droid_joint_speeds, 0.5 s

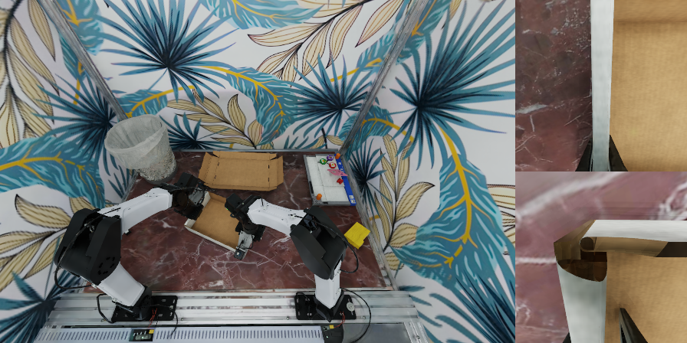R joints 48 111 76 -54 2 -109, 239 -49 25, 1 -1 -100, 40 91 0, 30. L joints -18 100 64 -42 0 5, 332 194 36, 19 -7 -98, -40 -91 -1, 9. Camera -38 -64 798, 62 -1 -78, -1 -100 1

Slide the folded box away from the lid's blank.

[-0.12, -0.19, 0.51, -0.69, -0.03, 0.01, 0.69, -0.01, -0.06, -0.03, -0.03, 0.00, -0.01, 1.00]
